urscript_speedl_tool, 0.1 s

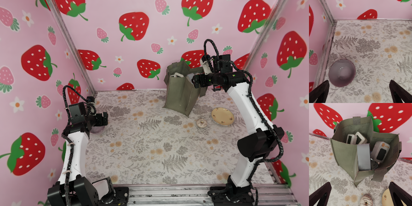R 240 538 624, -24 62 75, 95 -1 31, 95. L -322 656 472, 0 65 76, 100 0 0, 95. Camera 886, -2 76 65, 100 2 0

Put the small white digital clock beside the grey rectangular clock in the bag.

speedl(in_tool([0.003, -0.001, -0.002, 0.00, 0.00, 0.00]), a=5) # right
rq_move(1) # right
speedl(in_tool([0.000, 0.000, 0.000, 0.00, 0.00, 0.00]), a=5) # left
rq_move(0) # left
